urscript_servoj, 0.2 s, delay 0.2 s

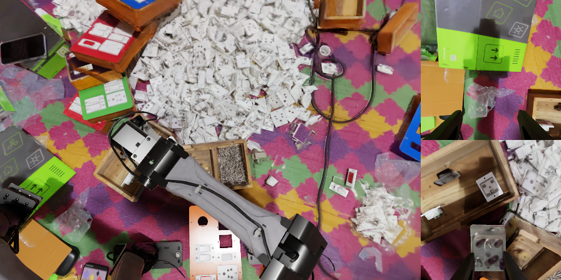R joints 52 107 94 -59 6 19, 270 131 146, 26 17 -95, 54 -84 0, 33. L joints 58 73 70 -62 0 -1, 150 448 202, 20 36 -91, 86 -51 0, 65. Camera 149 7 769, 25 -1 -97, -4 -100 0
servoj([0.9124, 1.8713, 1.6422, -1.0307, 0.1124, 0.3304]) # right
rq_move(164) # right
servoj([1.0175, 1.2755, 1.2223, -1.0811, 0.0019, -0.0199]) # left
rq_move(74) # left

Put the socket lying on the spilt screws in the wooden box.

servoj([0.9948, 2.0429, 1.7898, -0.9968, 0.0770, 0.2240]) # right
rq_move(255) # right
rq_move(76) # left
